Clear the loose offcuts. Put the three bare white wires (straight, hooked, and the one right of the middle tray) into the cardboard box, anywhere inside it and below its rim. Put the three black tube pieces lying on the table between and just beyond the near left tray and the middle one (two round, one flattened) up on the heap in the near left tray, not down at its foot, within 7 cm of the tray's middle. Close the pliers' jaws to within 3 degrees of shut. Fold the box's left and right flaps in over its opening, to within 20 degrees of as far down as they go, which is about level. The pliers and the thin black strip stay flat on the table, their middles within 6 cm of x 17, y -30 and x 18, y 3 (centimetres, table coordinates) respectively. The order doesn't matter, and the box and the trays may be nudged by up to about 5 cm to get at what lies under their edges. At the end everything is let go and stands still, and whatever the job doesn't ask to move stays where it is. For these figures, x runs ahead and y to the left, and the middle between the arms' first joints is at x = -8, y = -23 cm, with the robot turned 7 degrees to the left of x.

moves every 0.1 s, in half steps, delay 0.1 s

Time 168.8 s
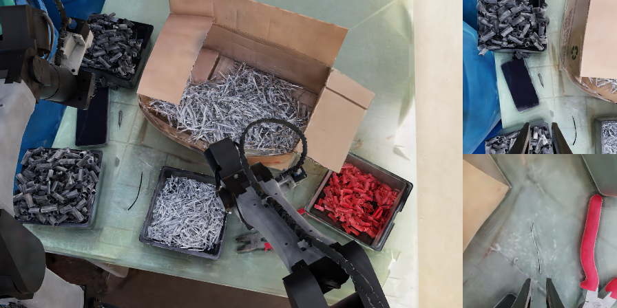C567 R515717312519596522547511412017 L433675357513589543596500472024

R508524504
R510524501
R510524499
R510526497
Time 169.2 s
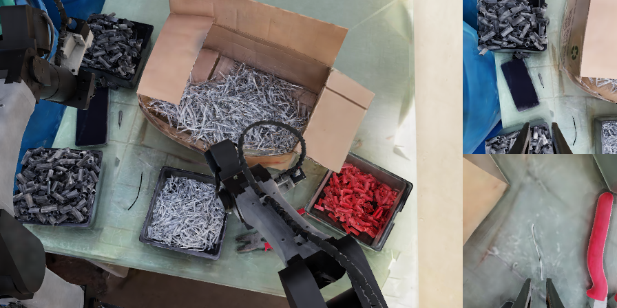C567 R514719313519596523546512412017 L433675357513589543596500472024

R510526497
R510526497
R510522497
R510516497
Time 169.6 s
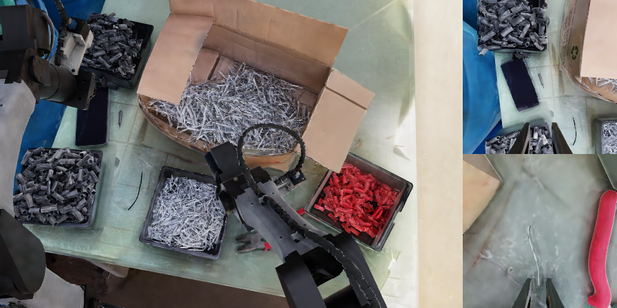C567 R515722313519596522546511412017 L433675357513589543596500472024

R508512498
R510512497
R510512497
R510512497
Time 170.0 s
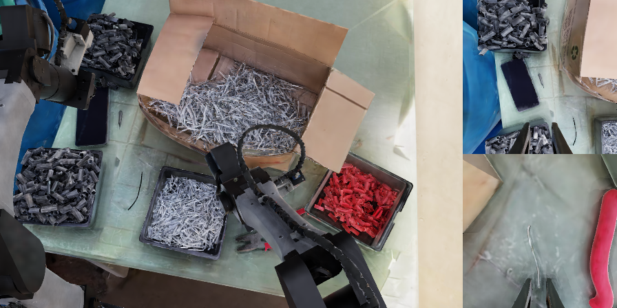C567 R515722313519596523546512412017 L433675357513589543596500472024

R508510498
R504506498
R504506498
R506506496
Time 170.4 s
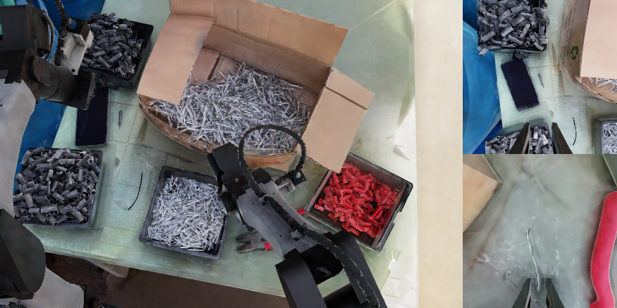C567 R515723313519596523547512412017 L433675357513589543596500472024

R506506496498502500495
R504506496498502500495
R504506496498502500495
R502506496498502500495
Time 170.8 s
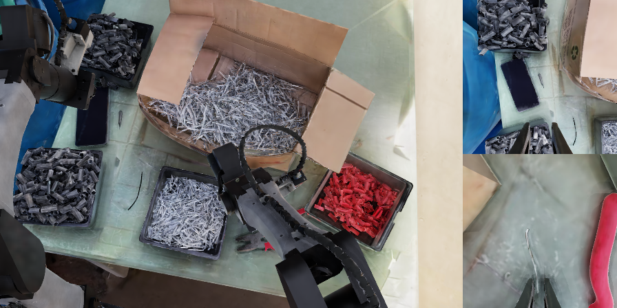C567 R516723313519596523547511412013 L433675357513589543596500472024

R502506498498502500495
R500504498500502500495
R500504498500500500495
R498504498
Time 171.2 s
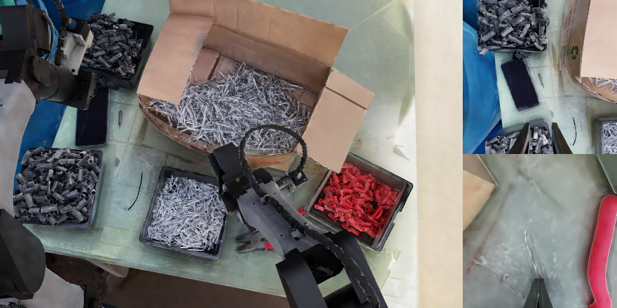C567 R516723313519596522547511412002 L433675357513589543596500472024

R498504498
R498504498
R498504498
R498504498500500500509
R498504498
R498504498
R498504498
R498504498
R498504498
R498504498
R498504498
R498472494504498494500
R497442490509496485500
R496394492515490477500
R494348500520486471500
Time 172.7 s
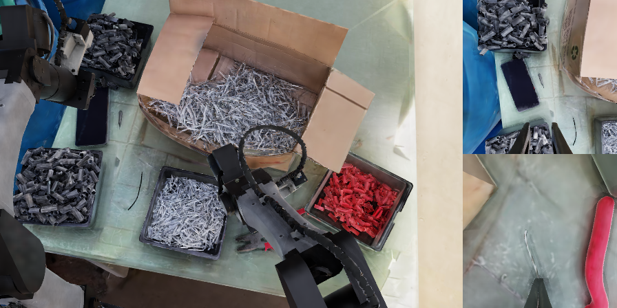C567 R517722312522595522548509413001 L433675357513589543596500472024

R493358510521490479500
R496350536523484481500
R505354544517476477500
R506358574513462475500
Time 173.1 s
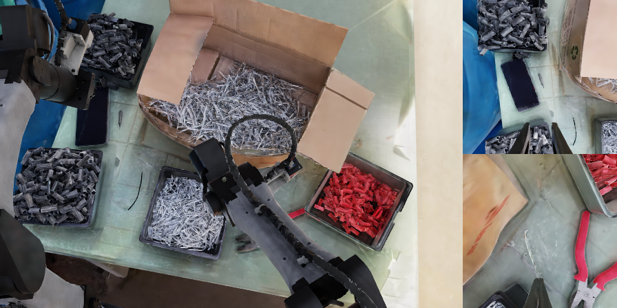C567 R515705314530590531555510417001 L433675357513589543596500472024

R508362602513454479500
R512402605507452482500
R515438607503454484500
R508462596499454484500
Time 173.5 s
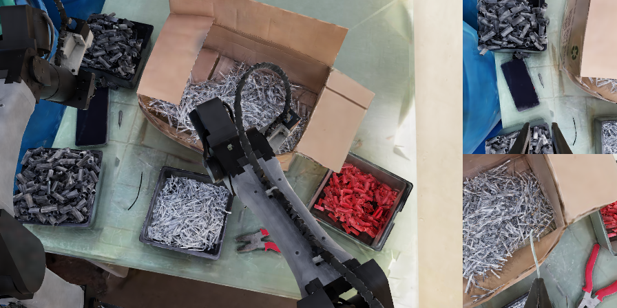C567 R516689329529586541570510429002 L433675357513589543596500472024

R494470564499464490500
R488474567502464496500
R485478575504462500500
R486484595504458502500
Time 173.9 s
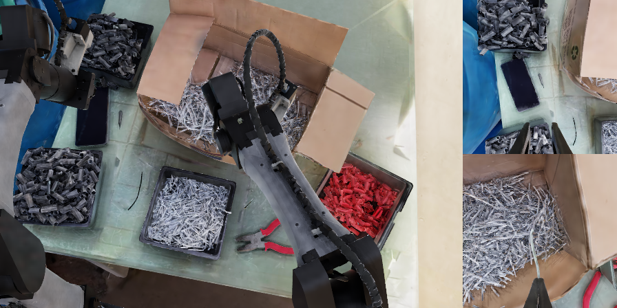C567 R518690339529586541581501441002 L433675357513589543596500472024

R486498601504458502500
R480508597504456502500
R473510590504454504500
R472496566506464504500
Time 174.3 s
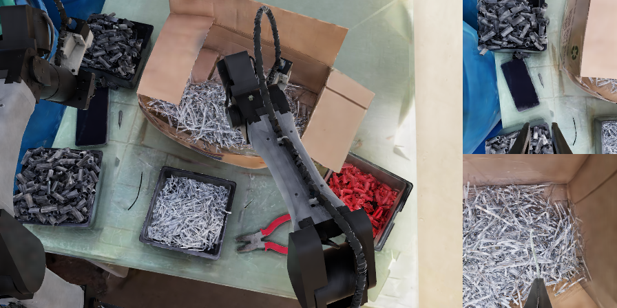C567 R519695352523588542590498456002 L433675357513589543596500472024

R469494556510468503500
R469490548512472505500
R467494550512472505500
R471496548512476505500
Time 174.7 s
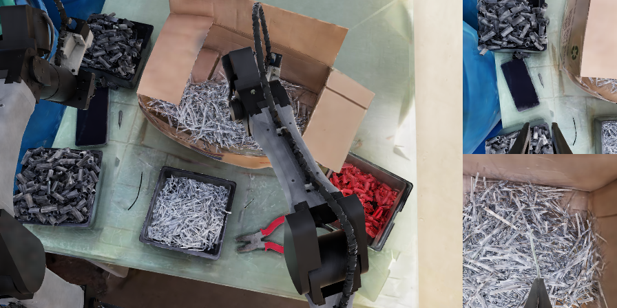C567 R518701358517589543595496469002 L433675357513589543596500472024

R475492544512480505500
R474482540514482505500
R474476536514486505500
R474480534514486505500
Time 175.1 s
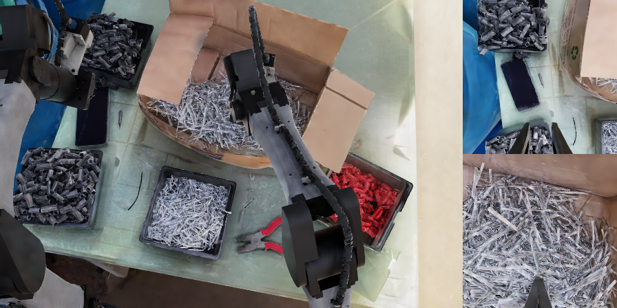C567 R517705360514589544597495477002 L433675357513589543596500472024

R476486532512488505500
R474492532510488507500
R476494528510490507500
R476494526510490507500
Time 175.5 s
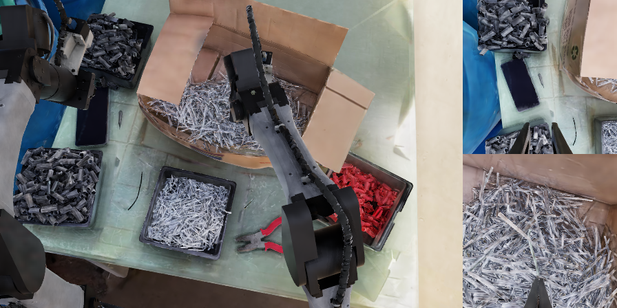C567 R517705362513588546598495481002 L433675357513589543596500472024

R476494526508492508500
R475494522508494508500
R475494520506494508500
R477494519506494508500
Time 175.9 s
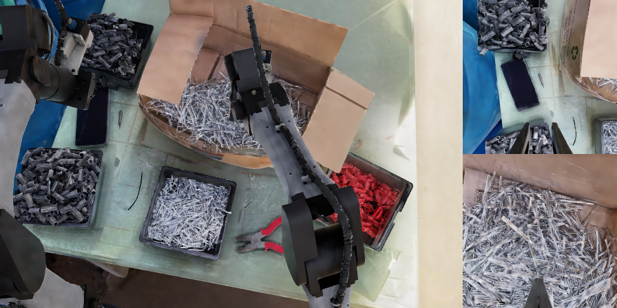C567 R516705363513588547598495482002 L433675357513589543596500472024

R479494517506496508500
R483494513506496506500
R488494507
R492494502
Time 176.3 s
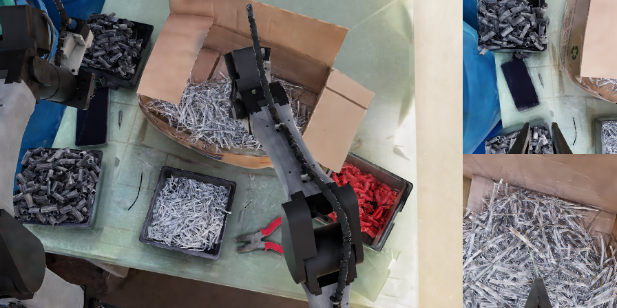C567 R515705365511586549599498483002 L433675357513589543596500472024

R496494498
R496494498
R496494498
R496494498
R496496498
R496496498
R496496498
R498496498
R498496498
R498496498
R498496498
R498496498
R498496498
R498496498
R498496498
R498496498
R498496498500500500514
R498496498500500500512
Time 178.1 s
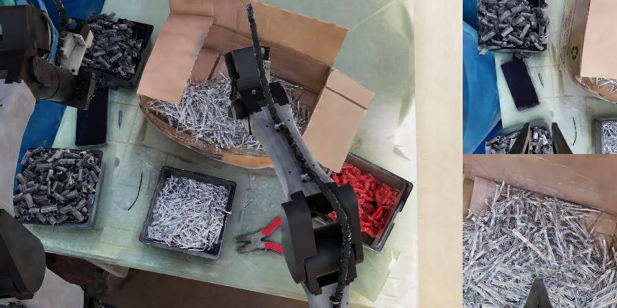C567 R515705365509586549599499484004 L433675357513589543596500472024

R502496498500502500507
R514494501
R516496501
R516496501
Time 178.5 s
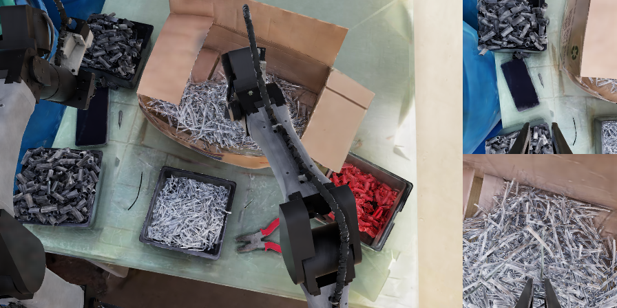C567 R513705365507586550599500486014 L433675357513589543596500472024

R514496501
R512496499
R517474487502504498500
R527452476504506498500
R539426450510508497500
R546404433518510497500
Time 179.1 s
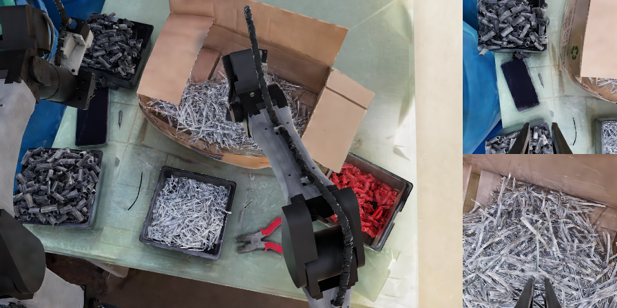C567 R514704362508587549599499485014 L433675357513589543596500472024

R544410427524510497500
R534422438530510496500
R527442450530510496500
R527464448530510494500
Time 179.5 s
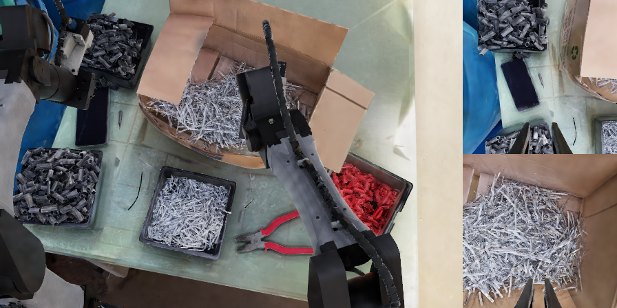C567 R521691347511583554598499481014 L433675357513589543596500472024

R525470444532510494500
R521468443532508494500
R523470449536508496500
R529476452540510496500
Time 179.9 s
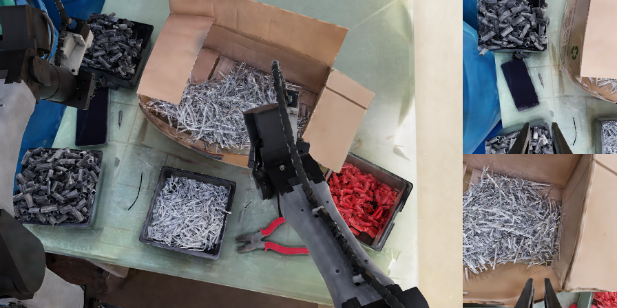C567 R525690334516578561598497479014 L433675357513589543596500472024

R531488452538510494500
R536504464540510494500
R539514476542510493500
R541520483540510494500
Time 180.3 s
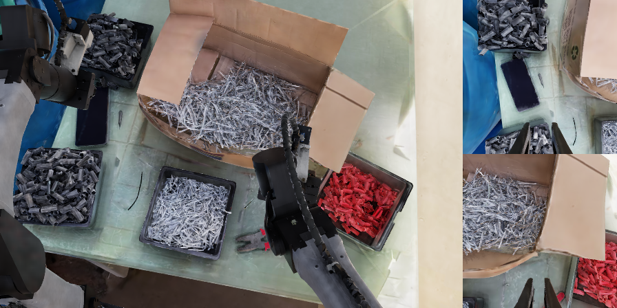C567 R531692322520569570597497475014 L433675357513589543596500472024

R538516500538508494500
R531502514536508496500
R525494523534506496500
R523492523530506496500
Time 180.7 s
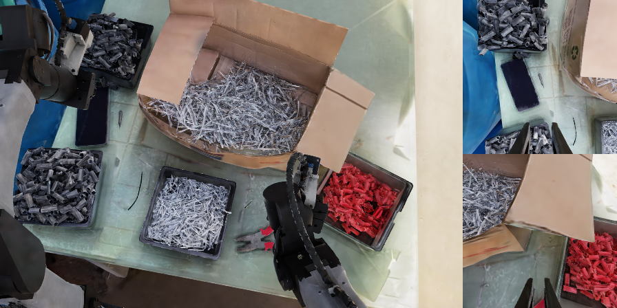C567 R536700317524561576596497472014 L433675357513589543596500472024

R519496519524504497500
R517502515518504497500
R517504513514504497500
R517506511514504495500
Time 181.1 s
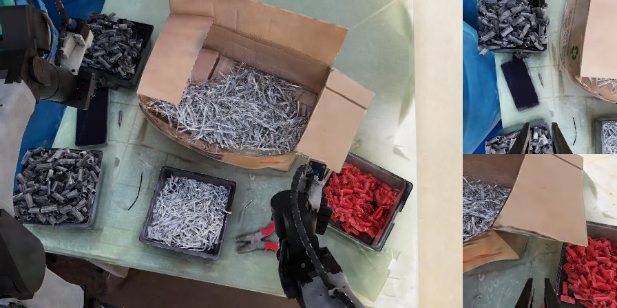C567 R539701318525554581596499471014 L433675357513589543596500472024

R517508509512504495500
R517510509510504495500
R513504509510504495500
R511500509508504498500
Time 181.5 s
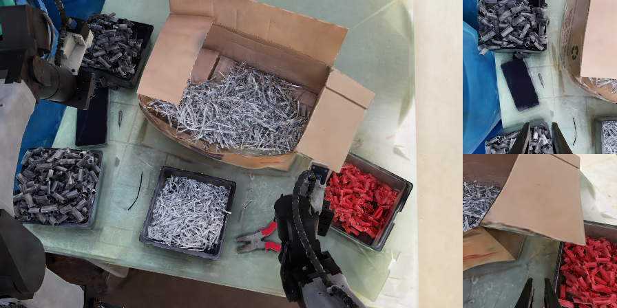C567 R540703318526551582595499470014 L433675357513589543596500472024

R508498508508502498500
R506498508506502498500
R506500506
R506502504
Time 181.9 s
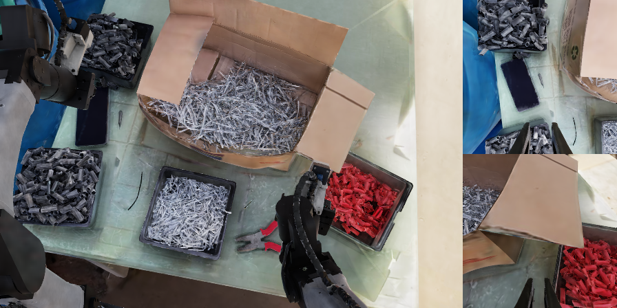C567 R541702319526549583595500470014 L433675357513589543596500472024

R506502502
R506502502
hold
hold
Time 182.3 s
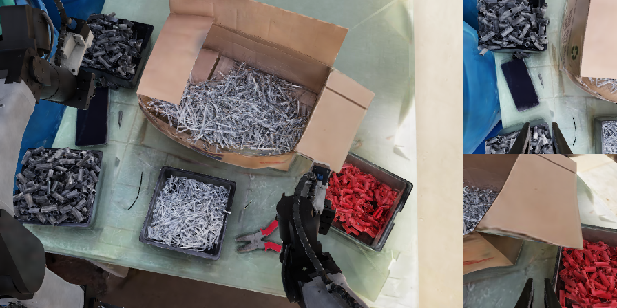C567 R541703319527548583595500469014 L433675357513589543596500472024

hold
hold
R507502516
R516502533
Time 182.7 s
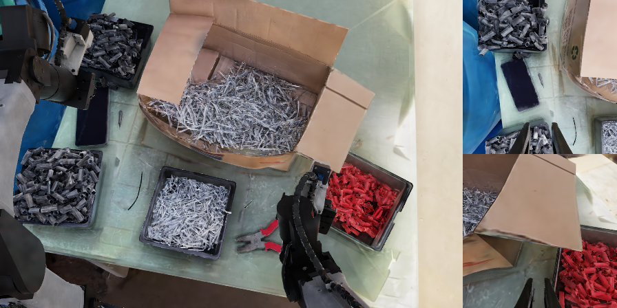C567 R542703319527548584595499469014 L433675357513589543596500472024

R525494557
R523474579
R506436562506494504500
R492414533504492504500
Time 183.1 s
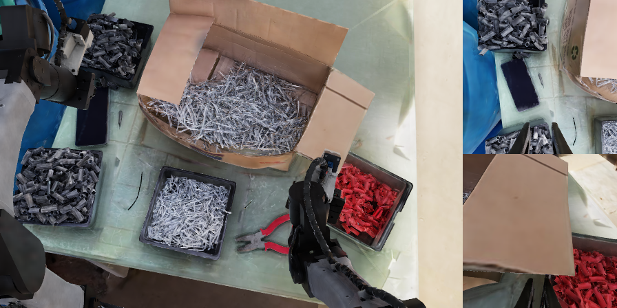C567 R548704326531549581594497465014 L433675357513589543596500472024

R475400512502490502500
R467378512506492504500
R453380519506494504500
R443388521504494504500
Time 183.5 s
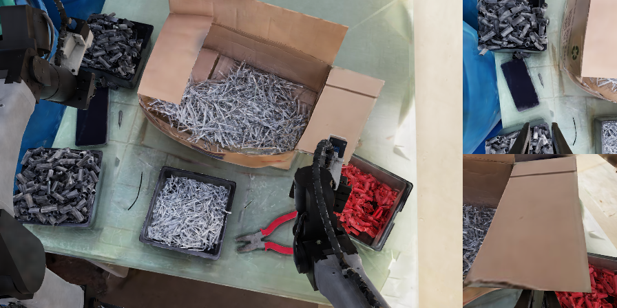C567 R547692327530550581594497467014 L433675357513589543596500472024

R434408530500498506500
R432426534494502506500
R451452525494504506500
R449484525486504505500
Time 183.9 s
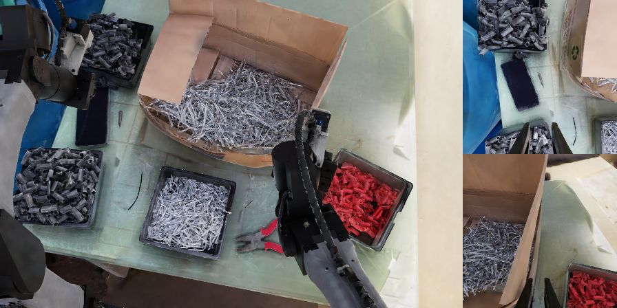C567 R536677333527548584595499470014 L433675357513589543596500472024

R447506525478504505500
R451504523482502505500
R451510525482502507500
R461516520482502507500
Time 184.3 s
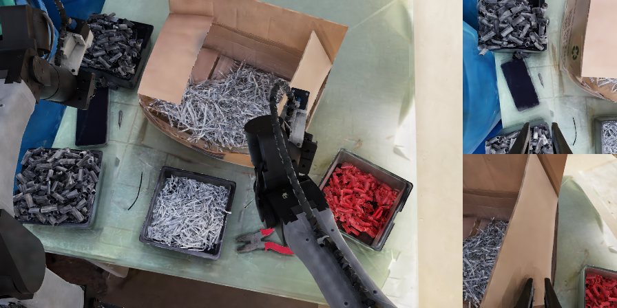C567 R529677339527554580595498469014 L433675357513589543596500472024

R458518529482502507500
R467514518486500507500
R473518510486500507500
R478516507489500509500
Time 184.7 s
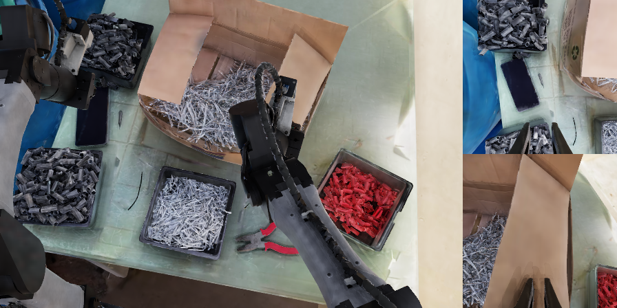C567 R525680343527560575595497468014 L433675357513589543596500472024

R477518511489498509500
R477518509489498509500
R479516509490498507500
R479512509490498507500
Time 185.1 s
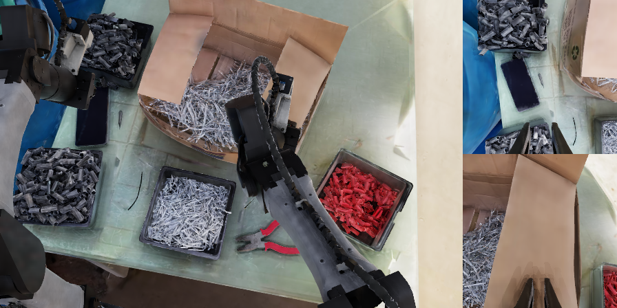C567 R524683345527564572595497468014 L433675357513589543596500472024

R481512509492498508500
R479512509492498508500
R482508505492498508500
R484502503494498506500
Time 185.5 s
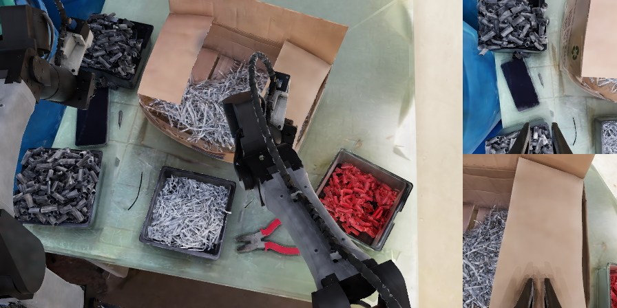C567 R522686347526566571595497468014 L433675357513589543596500472024

R486498501496498506500
R486496501496498506500
R488496501496498506500
R488496501496498504500
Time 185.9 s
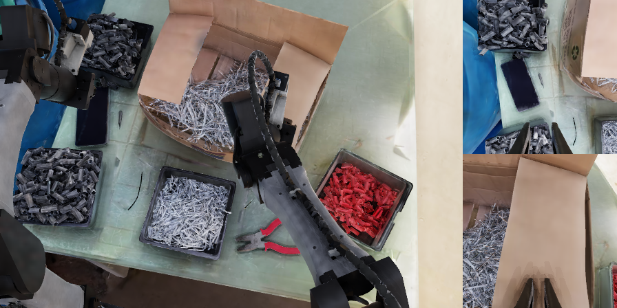C567 R522686347526567570595497468014 L433675357513589543596500472024

R490498499
R494502498
R496504498
R496502498
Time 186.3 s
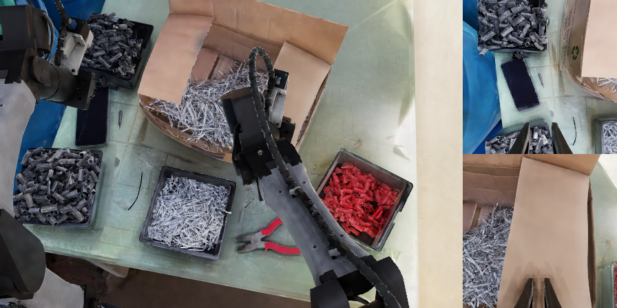C567 R521686347524568569595498468014 L433675357513589543596500472024

R496498500
R496496500
R498496502
hold
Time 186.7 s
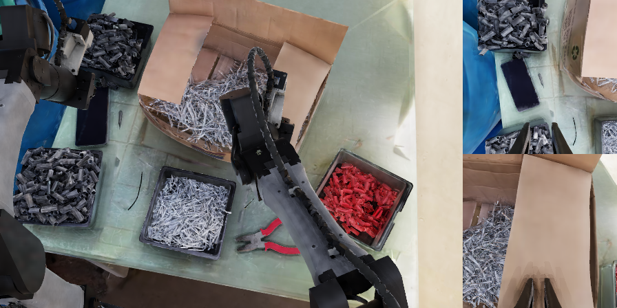C567 R520686347524569569595498469014 L433675357513589543596500472024

hold
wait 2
R495490490496508504540
R491480479490518507540
R489480455485530511540
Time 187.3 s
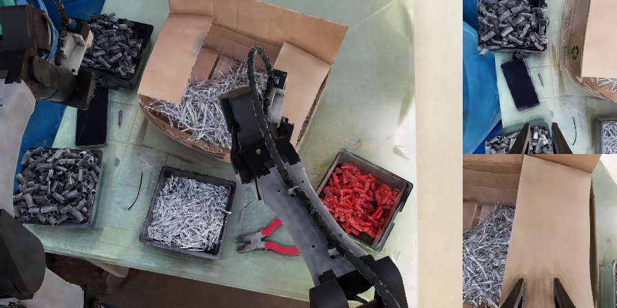C567 R520685347524569568595499467042 L433675357513589543596500472024

R494490432477538513539
R508514407469546512530
R522530394465550512511
R529544386465552512500
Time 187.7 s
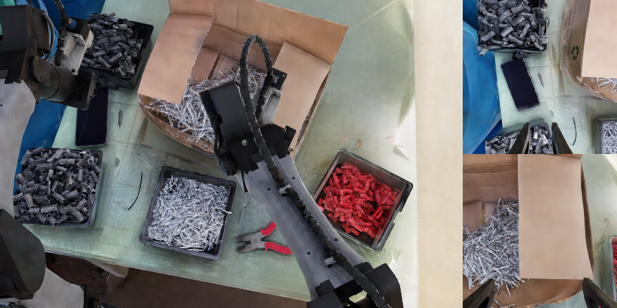C567 R516680340526576559589506454091 L433675357513589543596500472024

R531550384467552512500
R527536410477540509500
R525540410477538511500
R526544406477540513500
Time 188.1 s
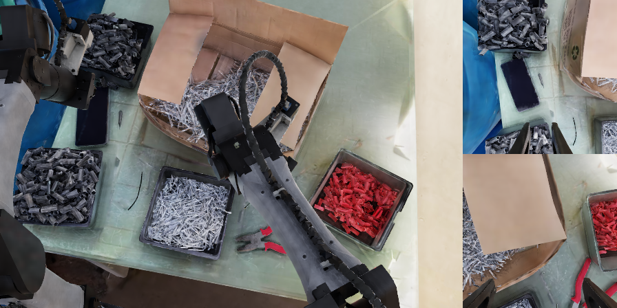C567 R518686328532585543576504435091 L433675357513589543596500472024

R523532418483532511500
R525532416483536515500
R523534416485540517500
R522526431487532515500
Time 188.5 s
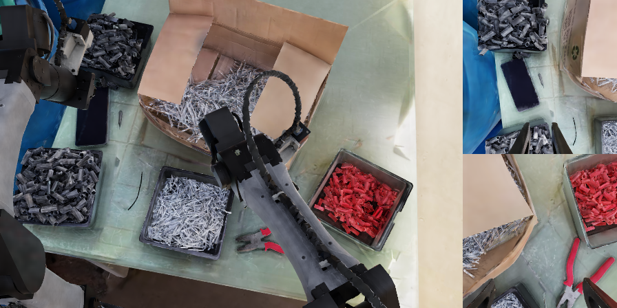C567 R520693318532590530564503423091 L433675357513589543596500472024

R524536426485534515500
R525544424483540517500
R526534436487532515500
R525536442489534515500
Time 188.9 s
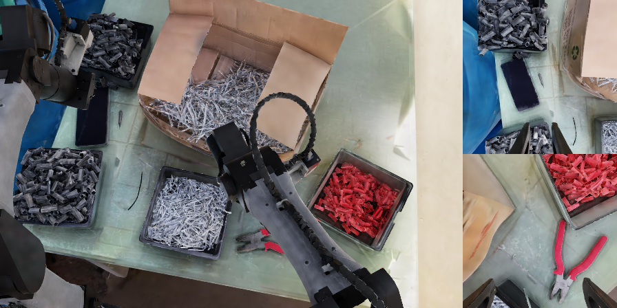C567 R522700309529594519551502414091 L433675357513589543596500472024

R521534449491534517500
R521536449491532517500
R519534451491530515500
R515526457495526512500
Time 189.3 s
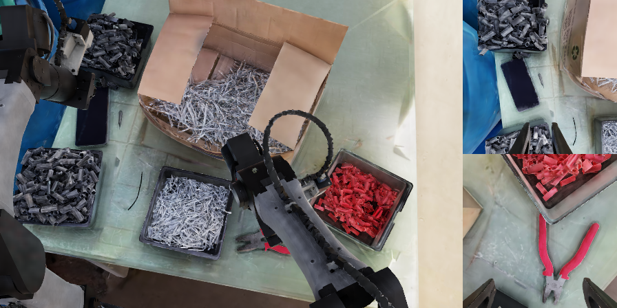C567 R524706304524597510537501407091 L433675357513589543596500472024

R514520461495522510500
R514516465497518510500
R514512469496516508500
R514512469496514506500
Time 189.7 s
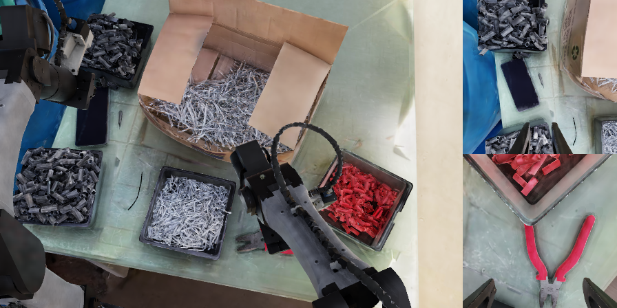C567 R525710300519598507528501404091 L433675357513589543596500472024

R514510471494512506500
R514512469494512504500
R514510469494512504500
R512506471494508502500
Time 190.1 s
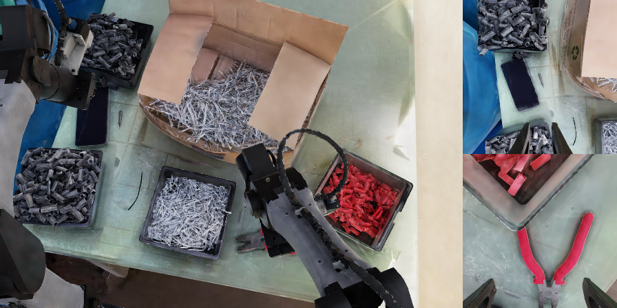C567 R526713299516599505522501403091 L433675357513589543596500472024

R512500473496506502500
R513498477
R513498475
R513498475494504498500
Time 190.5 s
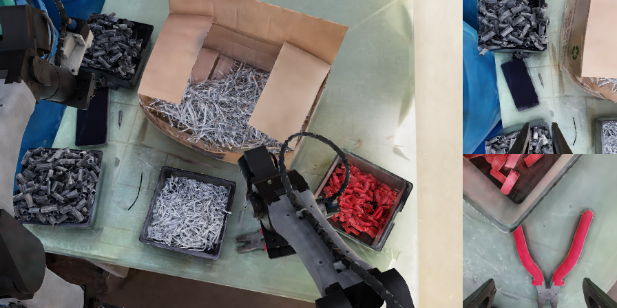C567 R525714299515599505520502402091 L433675357513589543596500472024

R515498475494504498500
R513496479494502498500
R509498481
R505500488
